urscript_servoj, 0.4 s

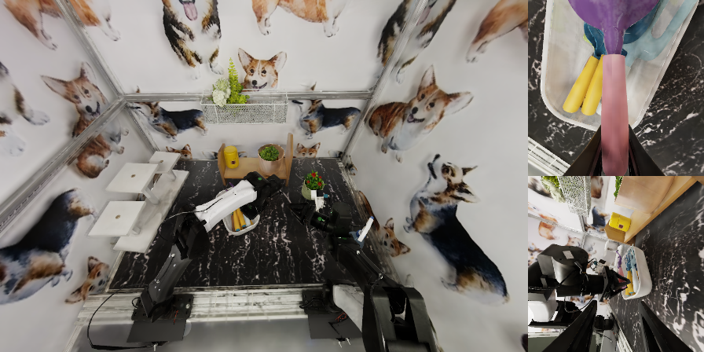R joints -5 64 20 29 -59 60, 291 -179 182, 57 80 -17, 13 -29 -95, 54. L joints -50 136 130 -87 -11 -94, 315 -14 104, 11 18 -98, 70 -71 -5, 23. Camera -50 -55 790, 65 -2 -76, -3 -100 0
servoj([-0.0926, 1.1156, 0.3421, 0.5111, -1.0222, 1.0519]) # right
rq_move(101) # right
servoj([-0.8641, 2.3769, 2.2760, -1.5208, -0.1886, -1.6451]) # left
rq_move(190) # left

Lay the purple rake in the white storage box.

servoj([-0.0929, 1.1156, 0.3424, 0.5075, -1.0222, 1.0519]) # right
rq_move(100) # right
servoj([-0.8684, 2.3979, 2.2971, -1.5566, -0.1990, -1.6498]) # left
rq_move(255) # left
